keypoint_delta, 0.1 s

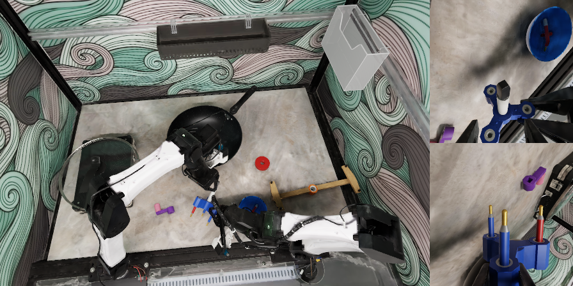R -23 867 251, -65 62 44, -71 -70 -6, 24. L -40 812 324, 28 95 -16, 70 -31 -64, 42. Camera 968, -2 86 52, 100 3 0

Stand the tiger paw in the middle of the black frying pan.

R500500500483483499517517501 L502505500498500497491501502
